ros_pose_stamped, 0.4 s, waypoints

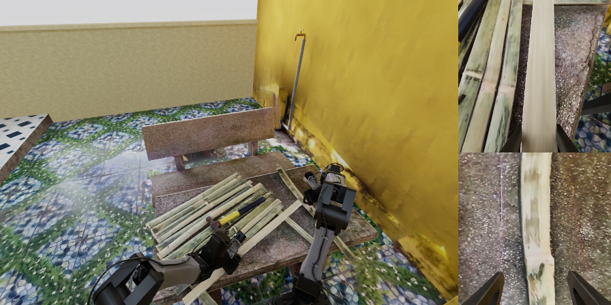R 359 -523 82, 44 1 -90, 4 -100 1, 69. L 197 -87 71, 30 -70 -64, -92 -39 -1, 32. Camera -226 77 901, 78 -23 -59, -29 -96 0
right_pose: {position: {x: 0.3585, y: -0.5228, z: 0.0816}, orientation: {x: 0.974, y: 0.021, z: 0.225, w: 0.000}}
right_gripper: {position: 0.0688}
left_pose: {position: {x: 0.1973, y: -0.0867, z: 0.0712}, orientation: {x: 0.755, y: -0.501, z: 0.355, w: 0.231}}
left_gripper: {position: 0.0322}

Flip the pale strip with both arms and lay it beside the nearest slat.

right_pose: {position: {x: 0.3742, y: -0.5214, z: 0.0711}, orientation: {x: 0.975, y: 0.021, z: 0.223, w: -0.007}}
right_gripper: {position: 0.0692}
left_pose: {position: {x: 0.1998, y: -0.0812, z: 0.0635}, orientation: {x: 0.746, y: -0.511, z: 0.377, w: 0.199}}
left_gripper: {position: 0.0000}
